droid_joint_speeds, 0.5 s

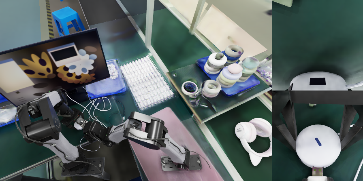R joints 72 125 66 24 12 7, 194 261 21, 43 70 -56, 85 -52 1, 23. L joints 22 101 59 -62 12 -35, 225 310 21, -16 -26 -95, 85 -53 0, 60. Camera -110 -28 834, 57 -1 -82, -3 -100 -1

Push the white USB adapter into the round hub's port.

[-0.01, 0.03, 0.05, -0.02, -0.01, 0.00, 1.00, -0.02, 0.00, -0.02, -0.02, 0.02, -0.01, 0.78]
